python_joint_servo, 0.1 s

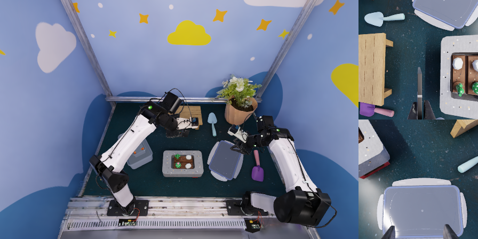R joints -6 72 68 -69 -32 -60, 259 -243 204, 30 48 -82, 85 -52 0, 47. L joints -38 97 114 -77 12 53, 284 40 295, 25 -45 -86, -96 -2 -28, 4. Camera -121 65 880, 63 -2 -78, -1 -100 2
right.servo_j([-0.106, 1.259, 1.187, -1.206, -0.557, -1.051])
right.gripper.move(0.047)
left.servo_j([-0.660, 1.700, 1.982, -1.337, 0.204, 0.930])
left.gripper.move(0.004)

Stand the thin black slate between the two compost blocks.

left.servo_j([-0.712, 1.707, 2.025, -1.472, 0.300, 0.844])
left.gripper.move(0.000)
